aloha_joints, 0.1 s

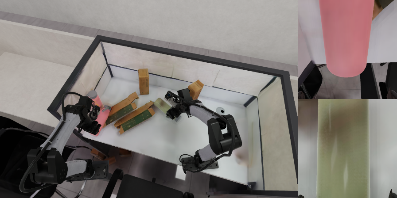R joints 12 90 47 -22 -14 -26, 325 -196 59, 36 34 -87, 66 -75 -1, 82. L joints -8 77 56 -68 -4 17, 216 295 111, 3 8 -100, -42 -90 -8, 82. Camera -118 -24 982, 50 -3 -86, -7 -100 -1
[-0.143, 1.352, 0.978, -1.185, -0.077, 0.298, 0.89, 0.213, 1.563, 0.825, -0.389, -0.247, -0.448, 0.89]

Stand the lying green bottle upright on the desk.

[-0.143, 1.352, 0.978, -1.185, -0.077, 0.298, 0.89, 0.239, 1.615, 0.821, -0.337, -0.228, -0.426, 0.89]
